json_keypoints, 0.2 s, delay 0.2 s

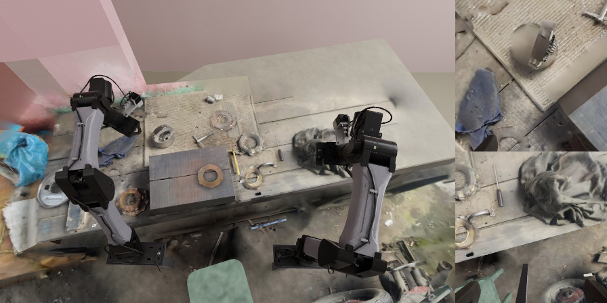R 270 -362 300, 44 -2 -90, -4 -100 0, 92. L 424 339 220, 30 -15 -94, -50 -87 -2, 64. Camera -95 -46 976, 48 2 -87, 2 -100 -1
{"right": {"points": [217.1, -359.5, 407.3, 271.9, -306.0, 299.3, 267.6, -417.9, 299.7]}, "left": {"points": [387.8, 357.4, 332.8, 402.9, 302.5, 219.0, 445.0, 375.4, 220.7]}}

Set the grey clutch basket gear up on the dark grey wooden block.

{"left": {"points": [453.4, 338.3, 257.6, 453.1, 280.0, 146.1, 510.9, 329.1, 146.0]}}
